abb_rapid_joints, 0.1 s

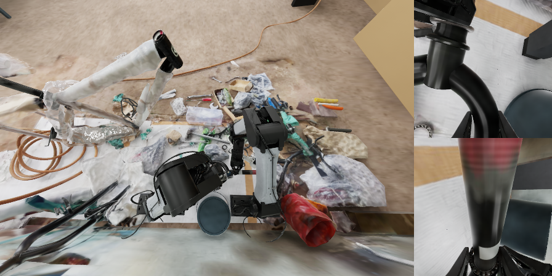R joints 9 144 68 -64 -7 110, 158 -159 100, -77 1 -64, -62 24 75, 36. L joints -59 124 23 38 19 9, 100 -67 78, -5 -53 -84, -95 -22 20, 31. Camera 94 1 799, 36 1 -93, 2 -100 -1
T_ROB_R: MoveAbsJ [9.3,143.7,67.6,-64.1,-7.5,109.7], vmax, fine, tool0;
T_ROB_R: g_MoveTo 35.6;
T_ROB_L: MoveAbsJ [-59.5,124.2,23.4,37.8,18.6,9.5], vmax, fine, tool0;
T_ROB_L: g_MoveTo 30.9;

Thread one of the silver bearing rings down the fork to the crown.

T_ROB_R: MoveAbsJ [9.0,144.2,66.8,-62.2,-10.6,109.9], vmax, fine, tool0;
T_ROB_R: g_MoveTo 33.9;
T_ROB_L: g_MoveTo 0.0;
